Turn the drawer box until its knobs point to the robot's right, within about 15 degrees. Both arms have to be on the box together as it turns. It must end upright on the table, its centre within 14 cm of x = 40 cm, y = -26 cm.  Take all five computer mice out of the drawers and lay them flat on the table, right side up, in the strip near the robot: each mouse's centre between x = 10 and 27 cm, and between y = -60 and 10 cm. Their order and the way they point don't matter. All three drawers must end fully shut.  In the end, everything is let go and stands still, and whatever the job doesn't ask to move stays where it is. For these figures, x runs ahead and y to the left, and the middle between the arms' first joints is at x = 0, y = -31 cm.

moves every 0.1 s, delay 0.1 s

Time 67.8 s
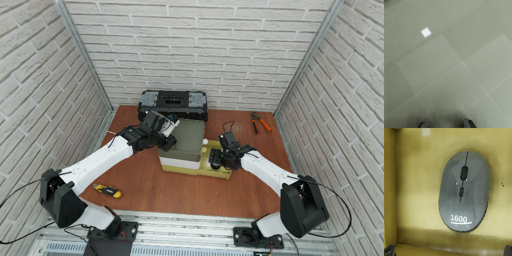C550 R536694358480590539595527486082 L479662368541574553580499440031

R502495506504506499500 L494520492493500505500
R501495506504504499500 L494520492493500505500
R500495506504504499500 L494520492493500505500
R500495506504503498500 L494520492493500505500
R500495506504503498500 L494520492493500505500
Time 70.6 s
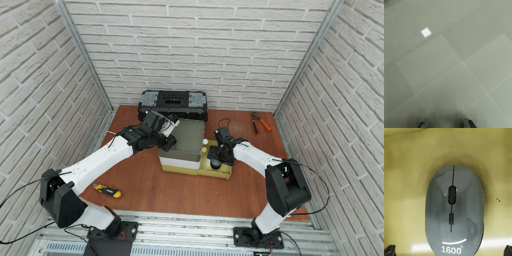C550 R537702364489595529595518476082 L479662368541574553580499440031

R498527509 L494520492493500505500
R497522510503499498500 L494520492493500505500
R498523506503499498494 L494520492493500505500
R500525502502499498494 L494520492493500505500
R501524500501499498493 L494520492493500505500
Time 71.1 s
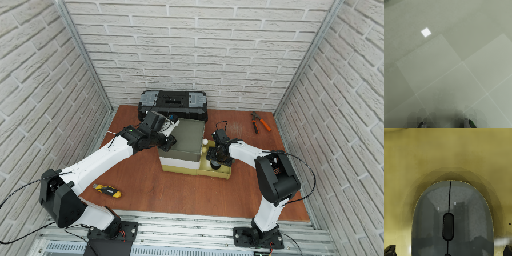C550 R537711367490596527595517475080 L479662368541574553580499440031

R501520500 L494520492493500505500
R501516499501499497460 L494520492493500505500
R501513498501499497460 L494519492493500505500
R501512495499499497460 L494520492493500505500
R502513496499499497460 L494520492493500505500
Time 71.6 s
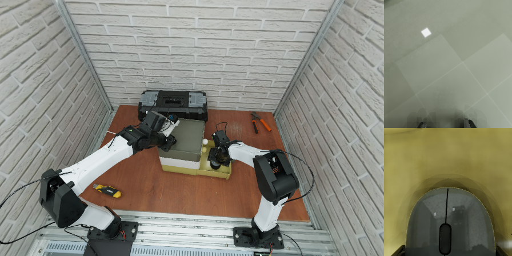C550 R537712369490595529595517475063 L479662368541574553580499440031

R502513496499500497460 L494520492493500505500
R502513496 L494520492493500505500
R502513495 L494520492493500505500
R502513496 L494519492493500505500
R502513496 L494520492493500505500
R502513496 L494520492493500505500
R507486482496496497490 L494520492493500505500
R511459469492493497490 L494520492493500505500
R514440458495497497490 L494520492493500505500
R511425456502502499490 L494520492493500505500
R498436451509505501490 L494520492493500505500
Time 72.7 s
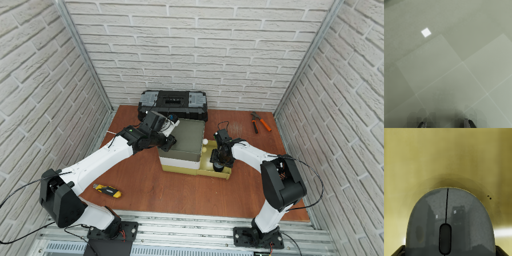C550 R540703361492597524596514477063 L479662368541574553580499440031

R487456443511506501490 L494520492493500505500
R477481434510505501490 L494520492493500505500
R474495434509506501490 L494520492493500505500
R463500441509505502490 L494520492493500505500
R453500448509505503490 L494520492493500505500
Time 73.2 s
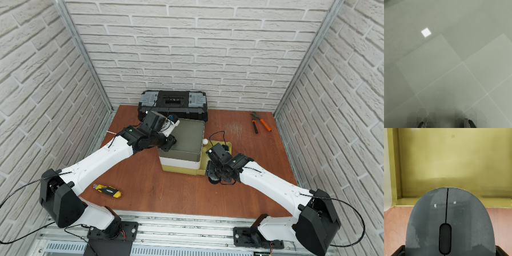C550 R528689337487593536597520483063 L479662368541574553580499440031

R440503455506502504490 L494520492493500505500
R432507461503499503490 L494520492493500505500
R419507473500492503490 L494520492493500505500
R407505481498485505490 L494520492493500505500
R410515493496484505490 L494520492493500505500
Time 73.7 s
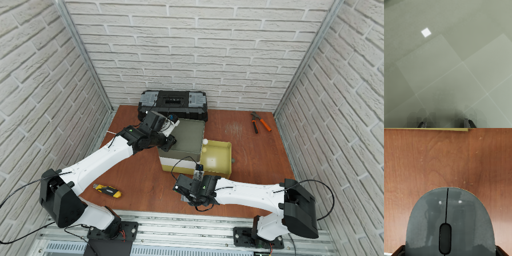C550 R501695318485593534598517496063 L479662368541574553580499440031

R417527499494483504490 L494520492493500505500
R444536501495486501490 L494520492493500505500
R464539501496489500490 L494520492493500505500
R486529501499495500490 L494520492493500505500
R495519503501500500490 L494520492493500505500
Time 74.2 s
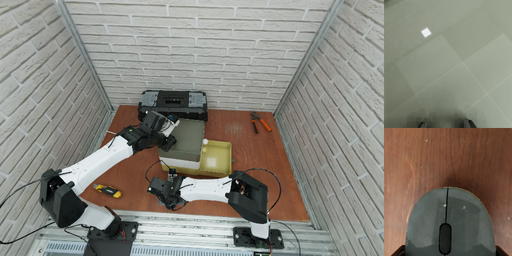C550 R478711318482596523598516510063 L479662368541574553580499440031

R501512503502502500490 L494520492493500505500
R505512502502502498490 L494520492493500505500
R506511501501501497514 L494519492493500505500
R504507501502501498514 L494520492493500505500
R504505501502501498513 L494520492493500505500
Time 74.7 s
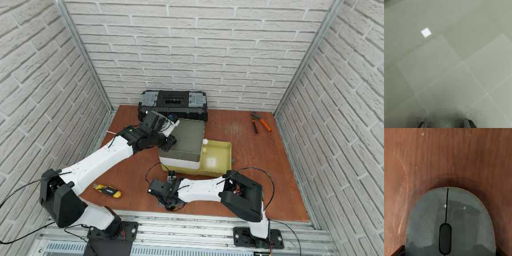C550 R477715318482596523598516510068 L479662368541574553580499440031

R506505501 L494520492493500505500
R506505501501501498500 L494520492493500505500
R506505501 L494520492493500505500
R506505501501501498500 L494520492493500505500
R506505501501501498500 L494520492493500505500
R506505501501501498500 L494520492493500505500
R506505501501501498500 L494520492493500505500
R506505500501501497500 L494520492493500505500
R506505500501501497500 L494520492493500505500
R506505500 L494520492493500505500
R506505500 L494520492493500505500
R506481500 L494520492493500505500
R506457500 L494520492493500505500
R504444500 L494520492493500505500
R499434502 L494520492493500505500
R520451503506498503500 L494520492493500505500
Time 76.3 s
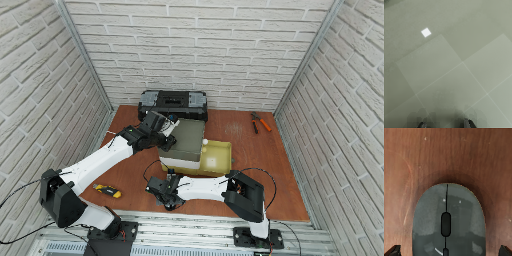C550 R477708318485596523599513510074 L479662368541574553580499440031

R544473504509495503500 L494520492493500505500
R569489507513492503500 L494520492493500505500
R575493512516488506500 L494520492493500505500
R569490517519486510500 L494520492493500505500
R563488519521483512500 L494519492493500505500
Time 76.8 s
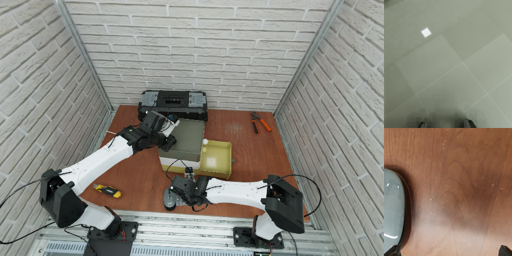C550 R502703318482594529598513517074 L479662368541574553580499440031

R559488522522482512500 L494520492493500505500
R560490523522481511500 L494520492493500505500
R559491524521479510500 L494520492493500505500
R558493523520476509500 L494520492493500505500
R554495526521472508492 L494520492493500505500
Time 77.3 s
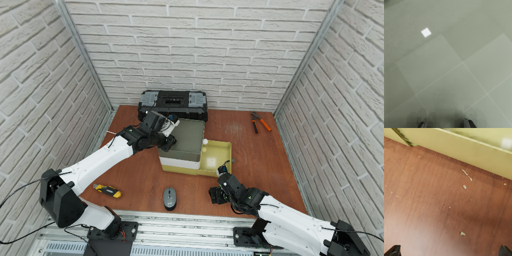C550 R536703327469582548594519528074 L479662368541574553580499440031

R549497527522466507492 L494520492493500505500
R538497533523461508489 L494519492493500505500
R530494542528457510494 L494520492493500505500
R522487559535456512500 L494520492493500505500
R521476579545459511500 L494520492493500505500
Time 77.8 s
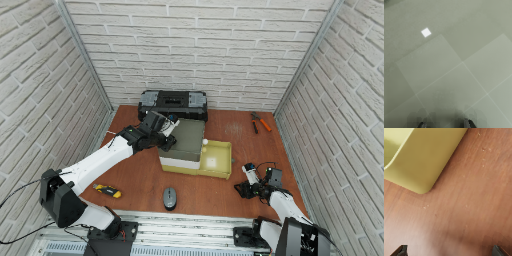C550 R565712337454575547587527542064 L479662368541574553580499440031

R500500500500500500500 L494520492493500505500
R500500500500500500500 L494520492493500505500
R495501481494506498500 L494520492493500505500
R499499495496503500500 L494520492493500505500
R499499500497501501500 L494519492493500505500
